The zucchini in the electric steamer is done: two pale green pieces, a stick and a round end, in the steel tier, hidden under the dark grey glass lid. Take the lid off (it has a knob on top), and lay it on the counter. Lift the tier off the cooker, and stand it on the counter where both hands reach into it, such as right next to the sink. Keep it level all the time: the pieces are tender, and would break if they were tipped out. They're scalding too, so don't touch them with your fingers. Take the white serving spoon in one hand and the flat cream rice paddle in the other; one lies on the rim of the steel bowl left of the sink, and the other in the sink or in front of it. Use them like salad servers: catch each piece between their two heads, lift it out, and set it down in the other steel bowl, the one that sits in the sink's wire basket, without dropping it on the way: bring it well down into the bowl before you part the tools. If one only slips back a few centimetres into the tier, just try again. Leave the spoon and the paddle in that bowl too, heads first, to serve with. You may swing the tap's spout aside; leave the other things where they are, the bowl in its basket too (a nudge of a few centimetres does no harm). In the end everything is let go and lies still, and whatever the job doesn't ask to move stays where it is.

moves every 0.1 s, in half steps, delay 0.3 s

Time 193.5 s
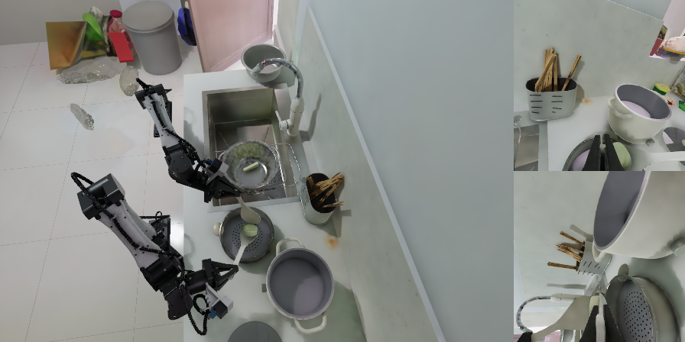C561 R486713287591524535490592462004 L488692339595508469471480406003

L500504498
hold
hold
L498504498
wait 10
R501500504 L500502502
R501500506500498502497 L499502504500498500498
R505500511500496502497 L498502512500496500498
R510500517500494502497 L497502520500494500498
R515498526500490500497 L496504532500492500498
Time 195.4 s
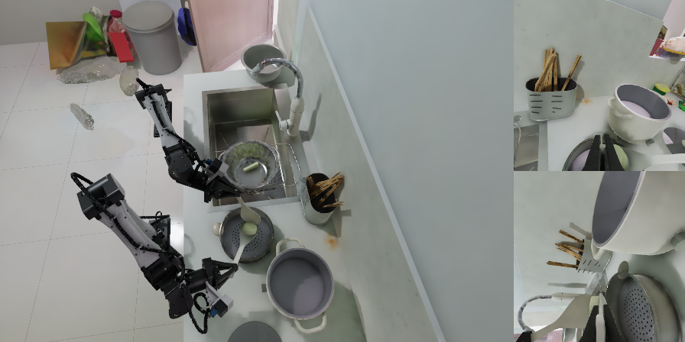C561 R486714288590525535489592463004 L488692339595508469472480406003

R520498533500488500497 L494502546500488500498
R525496544502484500497 L492496559500484500498
R527492554504482501497 L491488569502482500498
R532490561506478499497 L490486577500480500498
